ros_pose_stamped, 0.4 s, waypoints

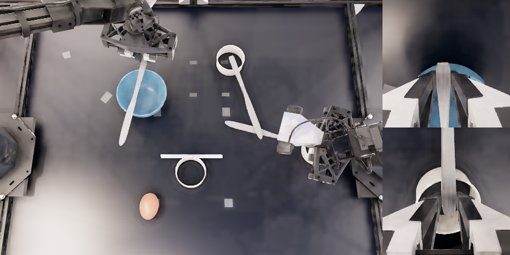R 20 -278 48, 18 2 -98, 95 -26 16, 14. L 217 108 88, 0 0 -100, -22 -98 0, 13. Camera -156 -9 810, 28 1 -96, 0 -100 -1
right_pose: {position: {x: 0.0204, y: -0.2784, z: 0.0476}, orientation: {x: 0.791, y: 0.606, z: 0.075, w: 0.047}}
right_gripper: {position: 0.0136}
left_pose: {position: {x: 0.2174, y: 0.1081, z: 0.0884}, orientation: {x: -0.994, y: 0.109, z: -0.001, w: 0.001}}
left_gripper: {position: 0.0130}

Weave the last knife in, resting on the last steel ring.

right_pose: {position: {x: 0.0203, y: -0.2785, z: 0.0473}, orientation: {x: 0.791, y: 0.606, z: 0.074, w: 0.048}}
right_gripper: {position: 0.0000}
left_pose: {position: {x: 0.1725, y: 0.0915, z: 0.1041}, orientation: {x: -0.926, y: 0.378, z: -0.004, w: 0.002}}
left_gripper: {position: 0.0000}
